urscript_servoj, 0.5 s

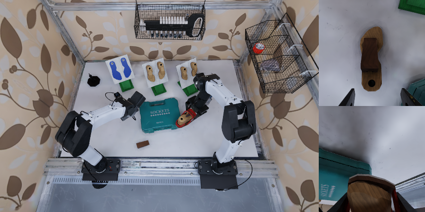R joints 14 104 78 -75 -19 64, 268 -181 111, -24 28 -93, -78 -63 1, 61. L joints -36 93 57 -42 -31 -72, 302 192 82, 43 31 -85, 62 -79 2, 62. Camera -122 -27 947, 47 3 -88, 1 -100 -2
servoj([0.2486, 1.8076, 1.3691, -1.3007, -0.3337, 1.1230]) # right
rq_move(91) # right
servoj([-0.6369, 1.6309, 0.9863, -0.7355, -0.5326, -1.2533]) # left
rq_move(90) # left

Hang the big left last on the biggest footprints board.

rq_move(200) # right
servoj([-0.6273, 1.6321, 0.9648, -0.7355, -0.5064, -1.2320]) # left
rq_move(88) # left
